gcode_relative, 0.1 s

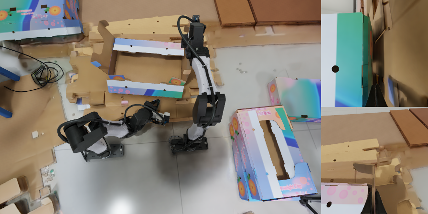R 502 -258 288, 85 -12 -52, -14 -99 1, 3. L 227 -72 119, 75 -60 -29, -31 7 -95, 0. Camera -151 -29 1017, 36 -6 -93, -8 -100 3

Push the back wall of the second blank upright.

T1 G91 G1 X0.0 Y0.0 Z0.0 A0.0 B0.0 C0.0 S0.0
T2 G91 G1 X5.7 Y-1.0 Z-0.3 A-0.3 B-0.5 C0.1 S0.0
